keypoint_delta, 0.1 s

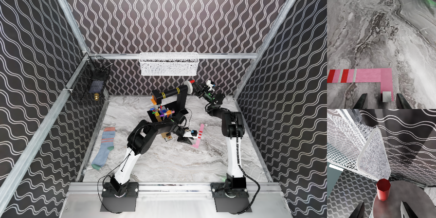R 230 653 746, -72 -35 60, -16 92 34, 45. L 187 856 411, 75 61 -28, -39 6 -92, 36. Camera 900, 0 78 63, 100 0 0

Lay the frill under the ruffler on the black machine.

R500500500499504501501496499 L503525499494497488498502496
